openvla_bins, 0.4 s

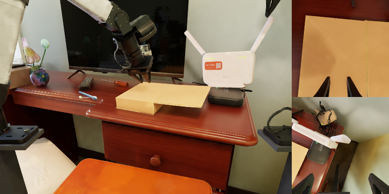R 452 -278 613, 3 66 75, 100 -1 -3, 93. L -3 -66 716, 32 65 69, 91 0 -42, 29. Camera 273, -1 -94 -34

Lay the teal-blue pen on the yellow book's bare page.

128 128 128 128 128 128 254 92 126 140 116 74 114 98
